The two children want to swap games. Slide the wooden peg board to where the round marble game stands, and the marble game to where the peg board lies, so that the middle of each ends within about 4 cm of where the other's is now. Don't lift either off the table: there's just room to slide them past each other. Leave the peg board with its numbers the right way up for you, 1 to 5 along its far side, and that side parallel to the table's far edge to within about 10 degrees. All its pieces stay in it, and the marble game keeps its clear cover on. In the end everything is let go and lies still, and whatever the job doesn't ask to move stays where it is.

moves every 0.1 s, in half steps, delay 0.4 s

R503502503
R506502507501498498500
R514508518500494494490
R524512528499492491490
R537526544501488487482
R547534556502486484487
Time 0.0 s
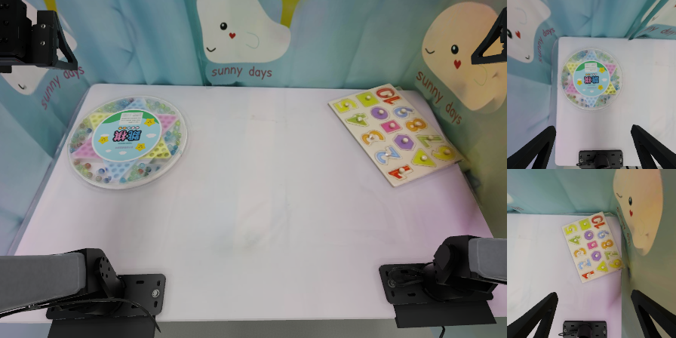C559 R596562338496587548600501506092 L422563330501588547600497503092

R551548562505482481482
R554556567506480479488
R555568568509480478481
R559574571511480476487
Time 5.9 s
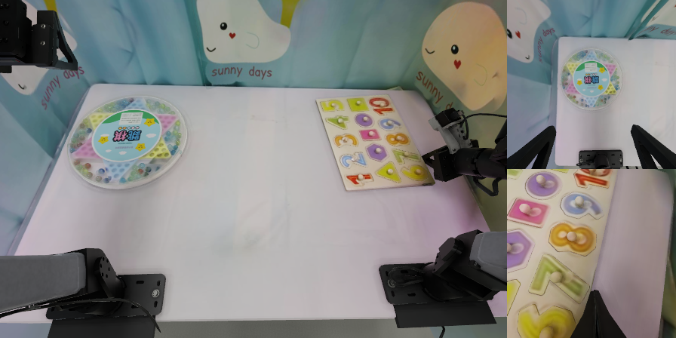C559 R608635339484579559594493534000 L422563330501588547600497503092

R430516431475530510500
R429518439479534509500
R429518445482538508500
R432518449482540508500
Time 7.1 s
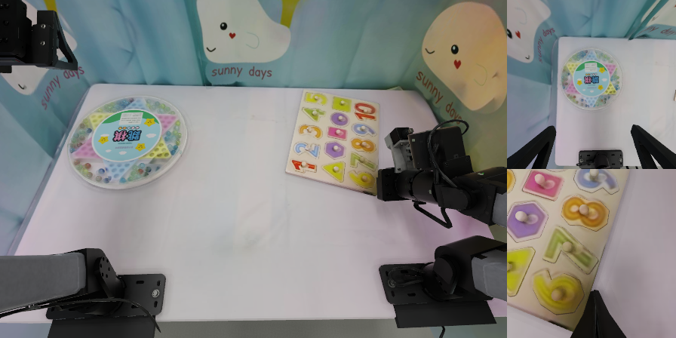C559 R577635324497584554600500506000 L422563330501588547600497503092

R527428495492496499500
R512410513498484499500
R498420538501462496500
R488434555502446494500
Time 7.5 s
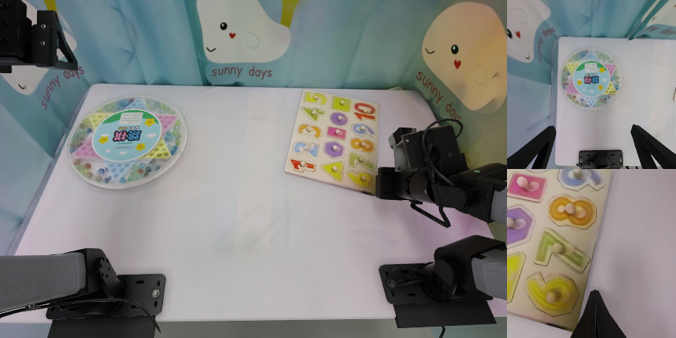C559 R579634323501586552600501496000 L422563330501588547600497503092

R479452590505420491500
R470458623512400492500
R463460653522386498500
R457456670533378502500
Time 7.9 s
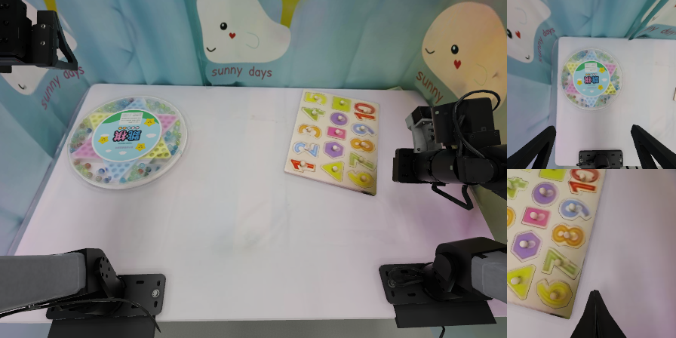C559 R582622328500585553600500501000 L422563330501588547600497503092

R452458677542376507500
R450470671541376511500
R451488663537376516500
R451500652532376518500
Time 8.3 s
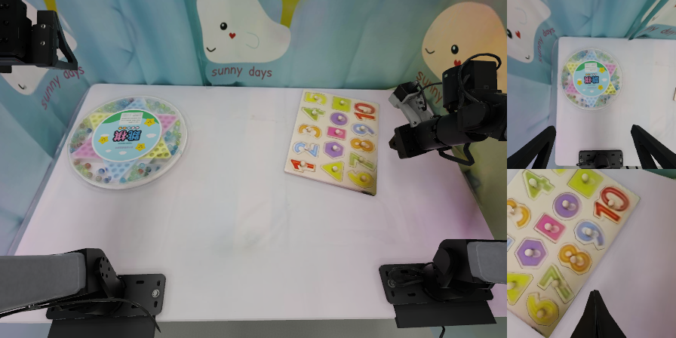C559 R582622345482587545592498540000 L422563330501588547600497503092

R453510613520390520500
R453514572511404521500
R455506522501428520500
R460500493493448519500
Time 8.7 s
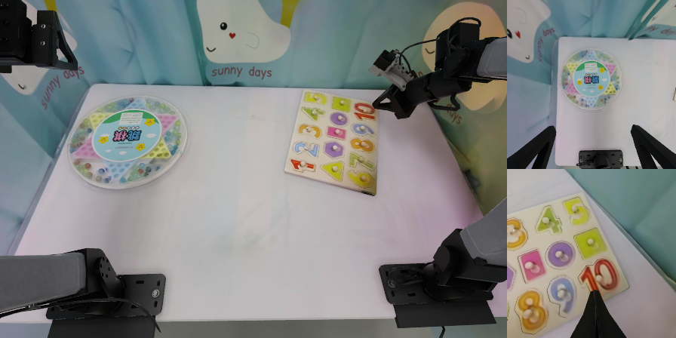C559 R580623378455579541556490582000 L422563330501588547600497503092

R465492468487466517500
R469488463485480516500
R473488460484488515500
R476488467486492514500
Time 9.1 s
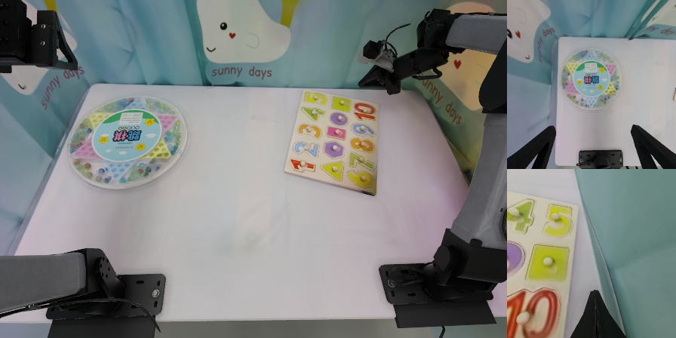C559 R577628399438574527517479596000 L422563330501588547600497503092

R476488472486494514500
R479488475487496512500
R483490478488498510500
R486494482488498508500
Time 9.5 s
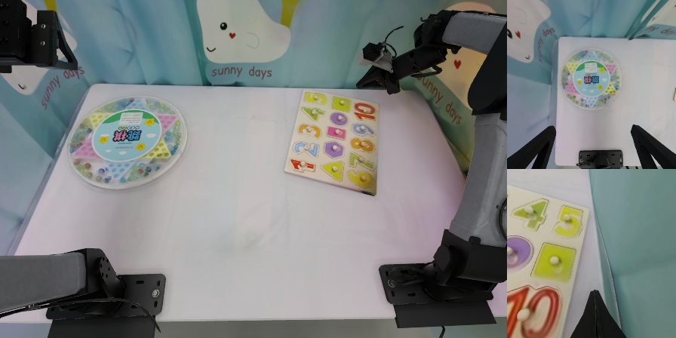C559 R576628398435573521508479598000 L422563330501588547600497503092

R490498486492500505500
R495500492495500502500
R498502493
R500502496
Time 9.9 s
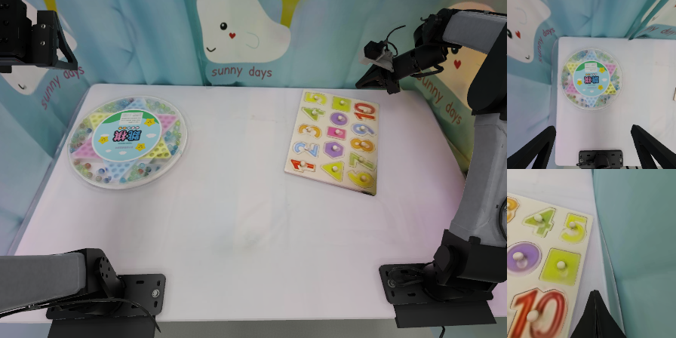C559 R574626396432571518507482598000 L422563330501588547600497503092

hold
hold
hold
hold
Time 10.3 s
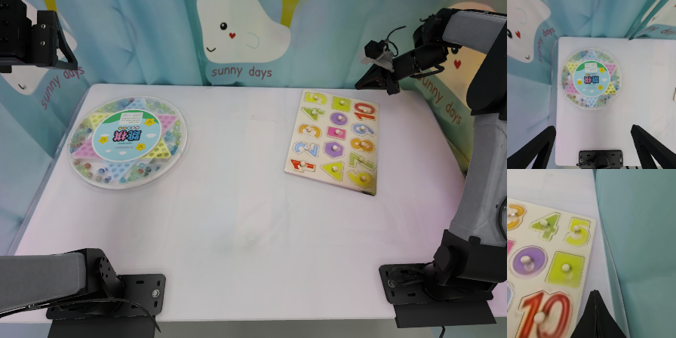C559 R574626395430570516507485599000 L422563330501588547600497503092

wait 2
R501496503
R501496503
R501496503
R497496507500502500500
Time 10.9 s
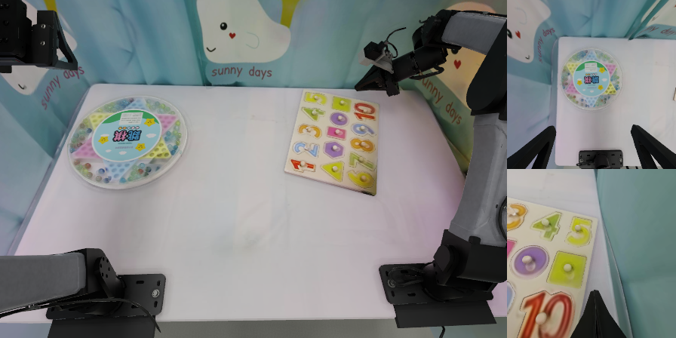C559 R574627394430570515507486599000 L422563330501588547600497503092

R492496514498506499500
R490496520496508500500
R486496525496508500500
R487510523498506499500
R488532515
R492550510
R495562509
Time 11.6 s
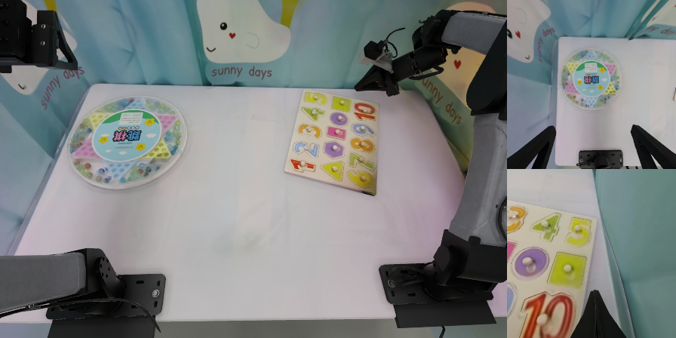C559 R573626395430570516510488599000 L422563330501588547600497503092

R495560507
R495554509
R495544509
R496540511
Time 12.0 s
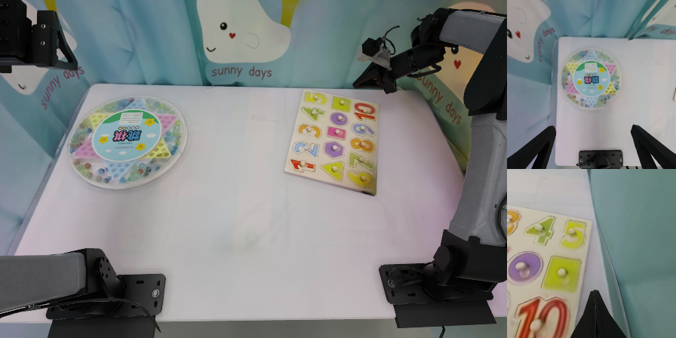C559 R573627396430570517511488599000 L422563330501588547600497503092

R493536502498500499500
R490532492496500500500
R487530482491500501500
R485524477491500501500
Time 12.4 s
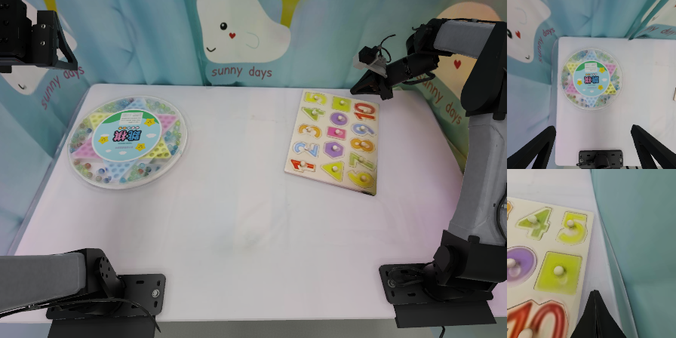C559 R572632396430570516511489599000 L422563330501588547600497503092

R486520469489502500500
R487520456485504499500
R487520444482506497500
R487520433478508496500
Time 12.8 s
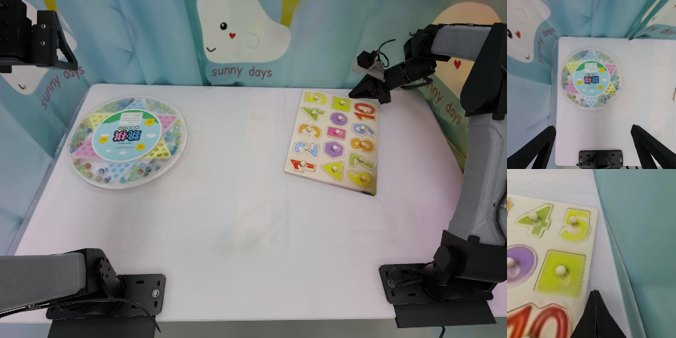C559 R572635395429569515512490599000 L422563330501588547600497503092

R484520423481510495500
R483520421483510494500
R482520423488512491500
R482520429491512490500
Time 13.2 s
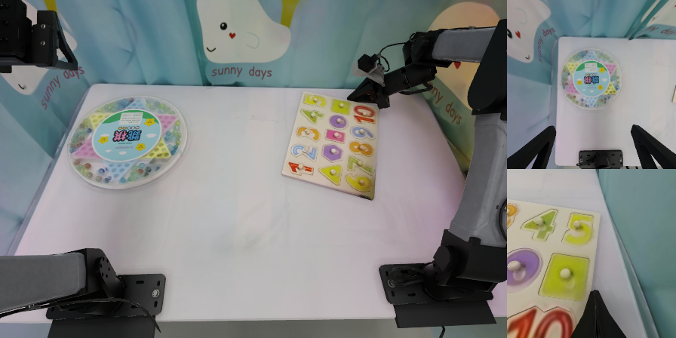C559 R570634390427566515514493599000 L422563330501588547600497503092

R481520431493512489500
R482520433494512487500
R482518433494514487500
R482518433494514487500
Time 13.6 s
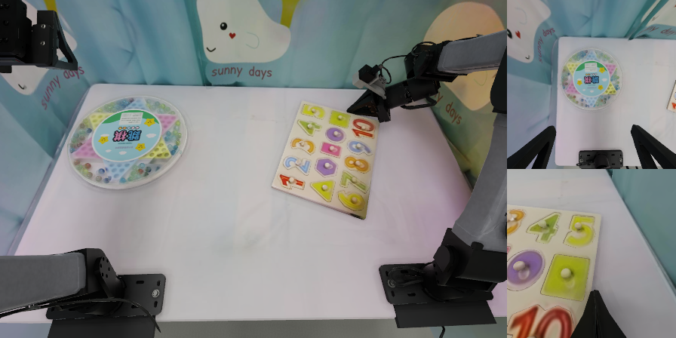C559 R567634377426565515519499598000 L422563330501588547600497503092

R482520435494514487500
R482518435496512488500
R482518435496512488500
R482518435493512489500
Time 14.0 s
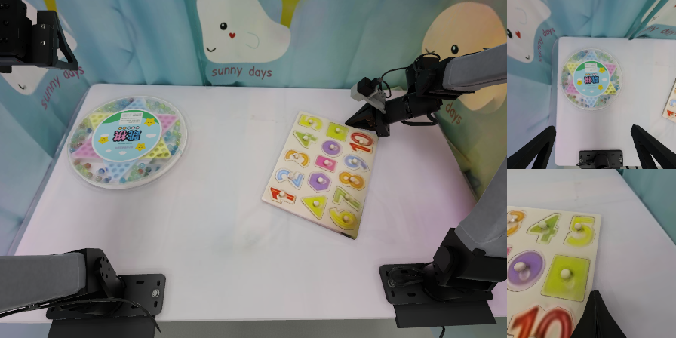C559 R564634366426565518524500597000 L422563330501588547600497503092

R482518435493512489500
R482518435493512489500
R481518433493512489500
R479518432493512489500
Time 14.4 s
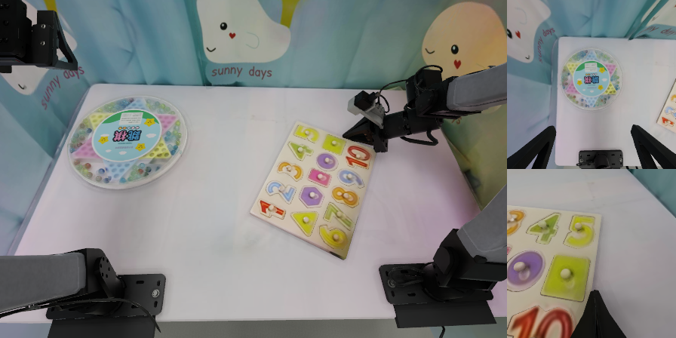C559 R560634355428565522529499596000 L422563330501588547600497503092

R481518433493514489500
R481518433493514489500
R480518435495514492500
R482518435493516491500
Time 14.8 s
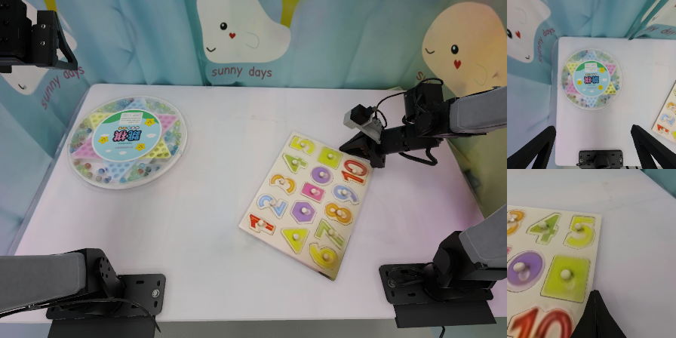C559 R556634345429566524532499595000 L422563330501588547600497503092

R481518437493516491500
R481518437493516491500
R481518437493518491500
R483518438493518491500
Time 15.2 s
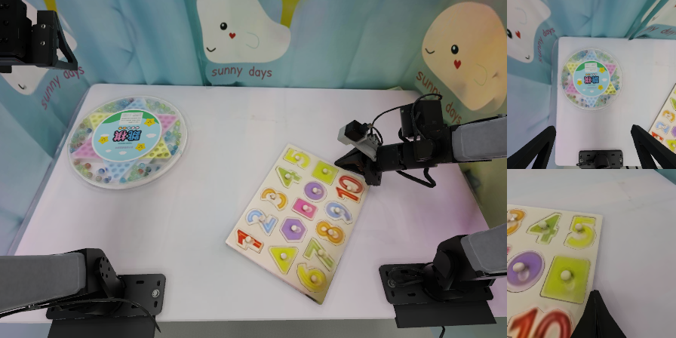C559 R551634334430566527535499594000 L422563330501588547600497503092

R483518438493520491500 L495500502498506499500
R484518440492520493500 L490500505496510500500
R488518448492520493500 L479500511487526499500
R493520457492522493500 L472498513483540500500
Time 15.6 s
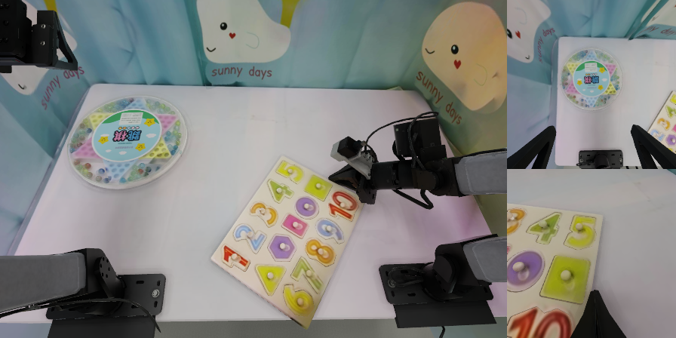C559 R546634323431566529537499593000 L422563330501588547600497503092

R501520470493520491500 L459512517497554514500
R506520479493518491500 L457528512514564525500
R518514498493516491500 L454548515514572537500
R526508510495514492500 L446552531512576547500
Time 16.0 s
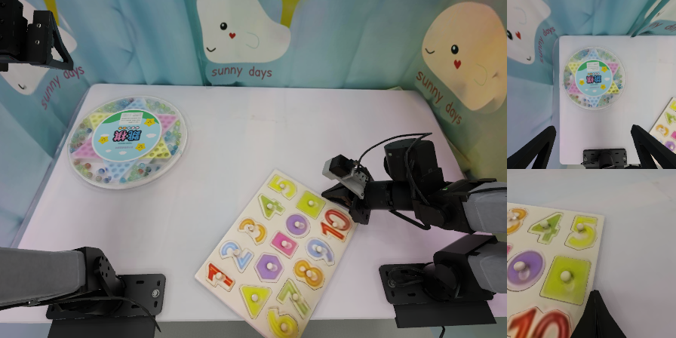C559 R541634313431566530539499592000 L418563332502590544600498499092

R532482518495510492500 L441564544490588548500
R533456525497508492500 L429584546465596547500
R536430529497512490500 L421622545433602535500
R531404531501514492500 L418638535412604522500
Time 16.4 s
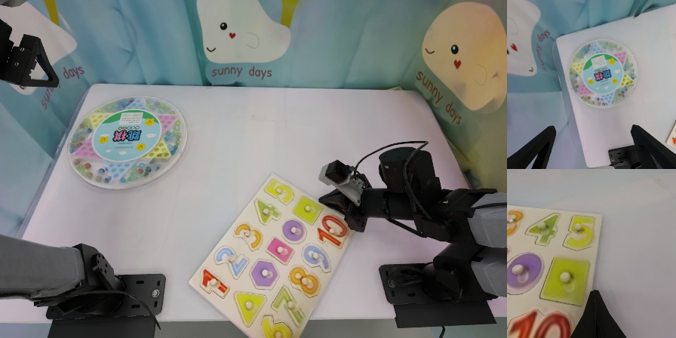C559 R539634310433567532543500590000 L409571333504591540596508474092

R552396532499532487500 L425658517425600527500
R577402533491552479500 L435670497445598533500
R602420535484568475500 L448654485466588534500
R614432537478578473500 L447638510484578532500
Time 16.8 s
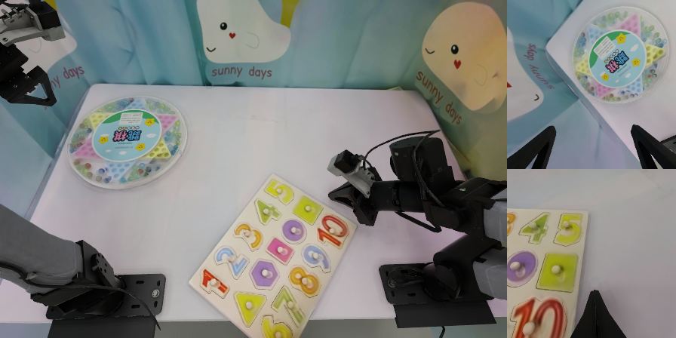C559 R544629313438571533549503587000 L398587344501598522573514433092

R600452529481568476500 L453608523492560527500
R579462523486554480500 L463582524497544520500
R553476518493536485500 L477546517499528515500
R536482518501524487500 L489524507497518507500
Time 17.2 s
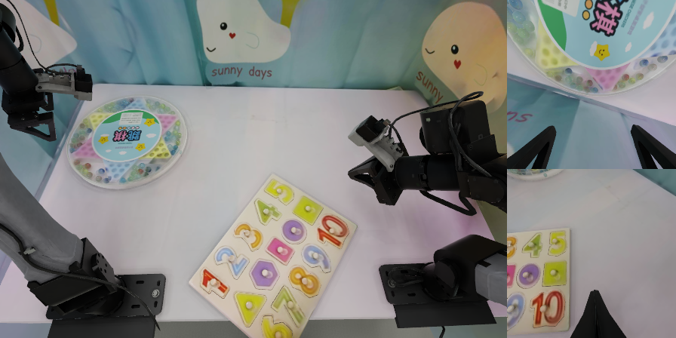C559 R553614317449576541566504575000 L388613344492600495537498407092

R524480522505516491500 L498516499495512502500
R520476527511514493500 L504514491491508501500
R517474528513512494500 L507516488490506498500
R517472530515512495500 L508516484490506498500
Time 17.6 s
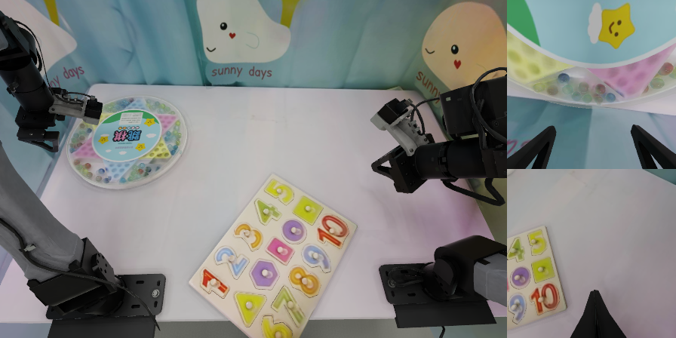C559 R562611318464583542581505559000 L383624348482598498518501402092

R513474526512508496500 L508516484490504498500
R507482520510506497500 L507512488493502497500
R503490514507502498500 L505506493494502498500
R499496508 L503502493
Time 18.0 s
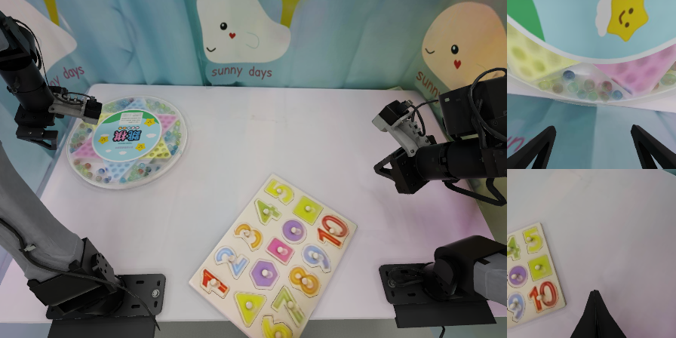C559 R563611318467585542582504556000 L382624349480598500515503401092

R497496507 L502500494
R495496507 L502498494
R496496505 L502498494
R497498503 L502498494
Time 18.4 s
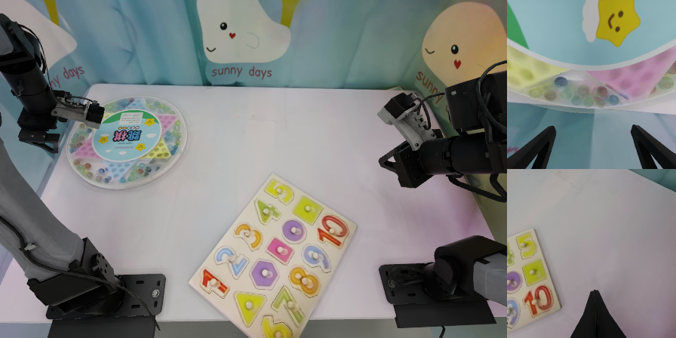C559 R565609320470584545584501554000 L383626348480598497514500401092

hold
hold
hold
hold
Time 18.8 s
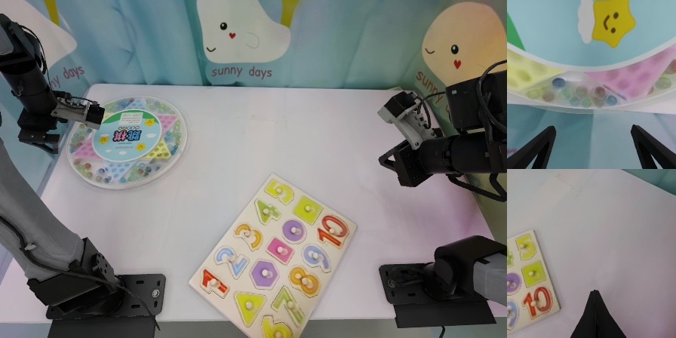C559 R565608321470583547584500554000 L383626348481598496513499401092

R499502497
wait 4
L499508504
L499520504
L498530506
L498542506
L495540509
L494534511
L501520513506498502500
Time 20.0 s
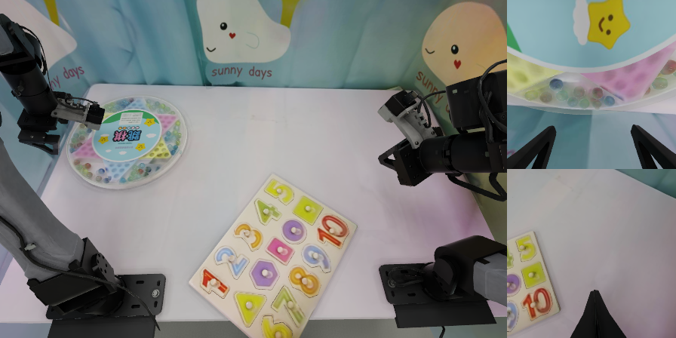C559 R565608321470583547584500554000 L383627347481598495513498401092

L510514514
L520512514
L530510516
L542510514505498498500
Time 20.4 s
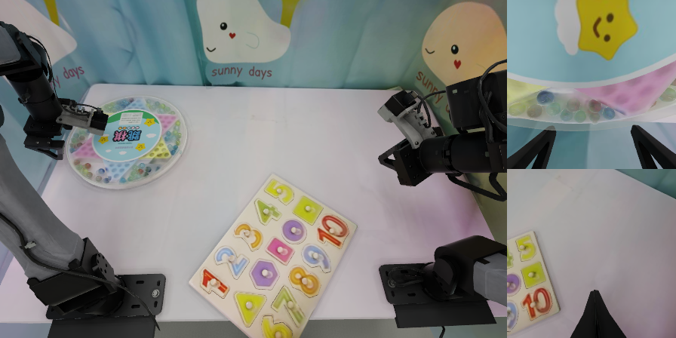C559 R565608321470583547584500554000 L383631347482598494513496401092

L553510512505500493500
L569510511504500484500
L579506513506500479500
L591504515507498471500
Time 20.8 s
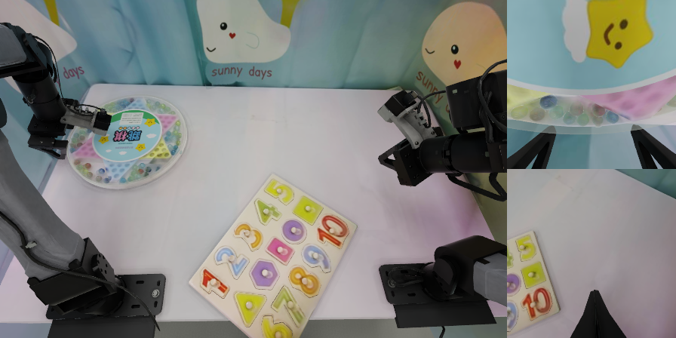C559 R565608321470583547584500554000 L384632348479598494514497401092

L604504514508496462500
L618502515507496460500
L631502515507496460500
L643500518506496466500
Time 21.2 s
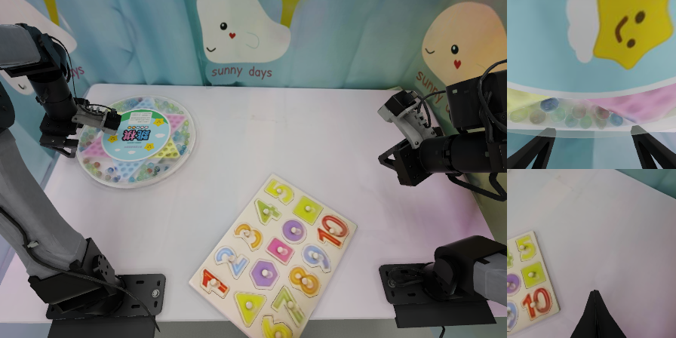C559 R565608321470583547584500554000 L390632349479598495512497401092

L651498519504494472500
L657498519504494478500
L660496518503492482500
L666500520502490484500
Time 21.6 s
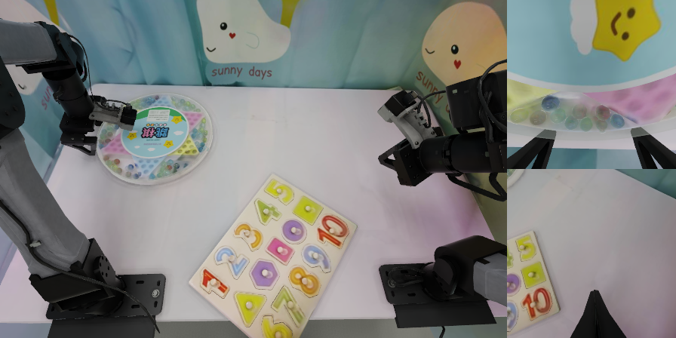C559 R565608321470583547584500554000 L402633352490599497511498401092

L669502523501490485500
L674502532501492485500
L676504539501492487500
L677504541501494487500
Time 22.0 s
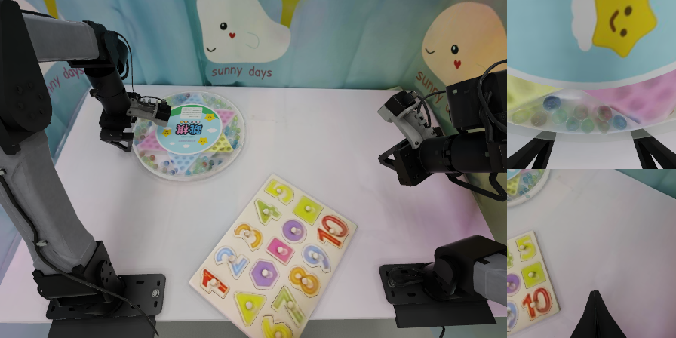C559 R565608321470583547584500554000 L424634356494600498508498400092

L677504541501496487500
L670504530500496489500
L663502517498494489500
L651502504498492489500
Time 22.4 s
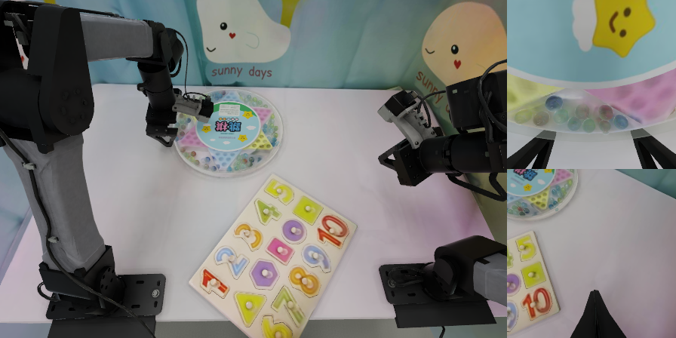C559 R565608321470583547584500554000 L449634360494600498505499400092

L643504496495492490500
L633504488496490483500
L626504484495488474500
L619504479494486470500
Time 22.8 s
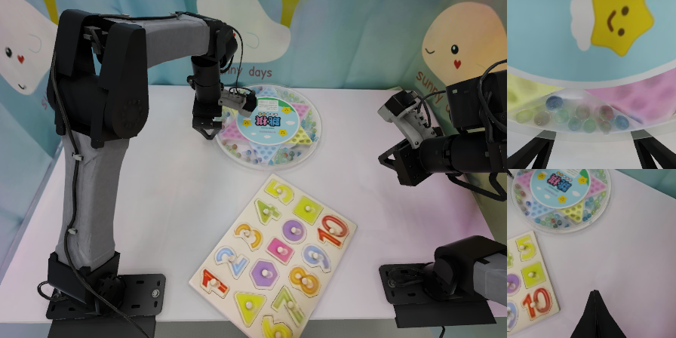C559 R565608321470583547584500554000 L474634366495600501501501400092

L619504481495488468500
L624504483496488466500
L631504481498488465500
R495500496500498500500 L637502483499488463500
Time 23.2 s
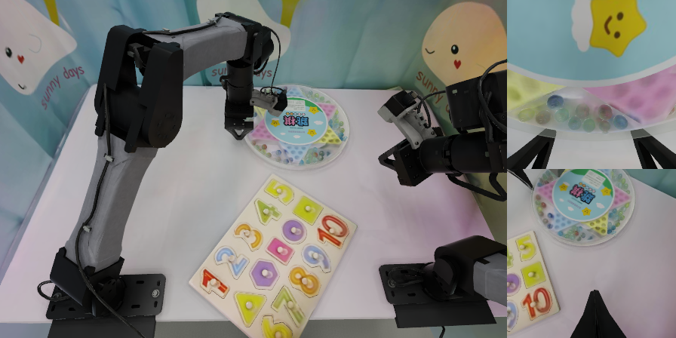C559 R565608321470583547584500554000 L492634366499600501503501400092

R489498494500494500500 L641502485500488461500
R474494484501484503500 L644500488503488458500
R462490475501474503500 L645498491504488455500
R442486461503458503500 L643494494506490451500
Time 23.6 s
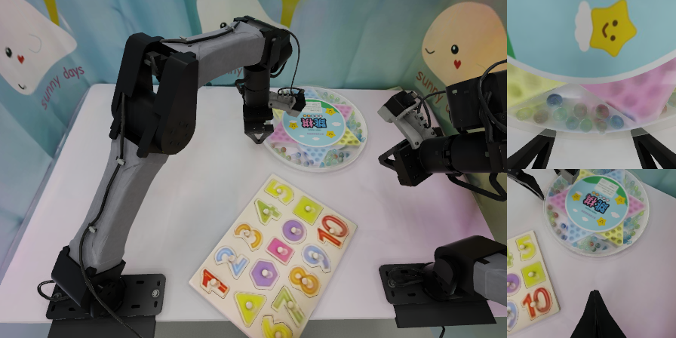C559 R565608321470583547584500554000 L504634362506600500508500400092

R431480450506448507500 L644496497505490448500
R425476444507442509500 L644496499505492446500
R426474440509440510500 L644498499506494445500
R430480437507438511500 L644500499506496445500
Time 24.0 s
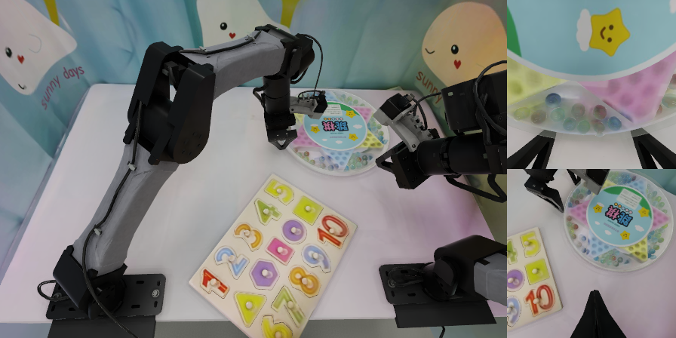C559 R562608319467584544581500559000 L519634358516599501513499401092

R433484434507438511500 L647496500506498445500
R439488430506436513500 L650490499509500443500
R442492427504436512500 L652490500509502443500
R449502421502436511500 L644490499508504445500
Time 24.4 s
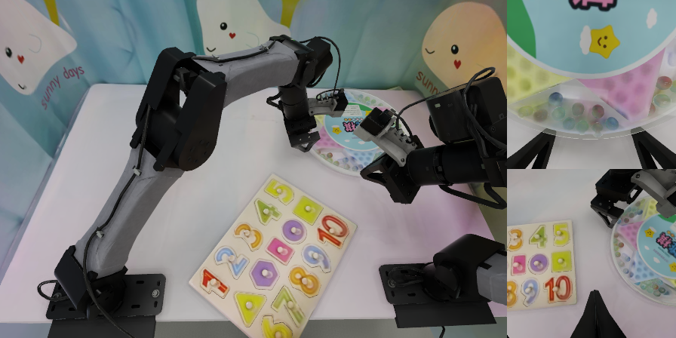C559 R552607311455582535561500579000 L533634357532595505517499401092

R452510418500434511500 L634490497505504446500
R458516413500434511500 L618490498505504453500
R460516414501434513500 L608492496504504456500
R463518411501434515500 L573488493503504465500
